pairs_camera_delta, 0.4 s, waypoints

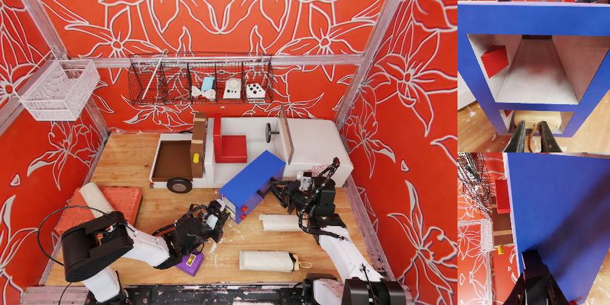R 150 116 811, -69 -31 65, 21 77 60, 21. L -10 215 835, 67 -37 64, 72 52 -45, 17. Camera 874, -1 -65 -76

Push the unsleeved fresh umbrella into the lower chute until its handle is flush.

R: grip=-21 | L: position x=+2 y=+12 z=+2 rotation rx=-1.9 ry=-0.1 rz=+2.8 grip=-1
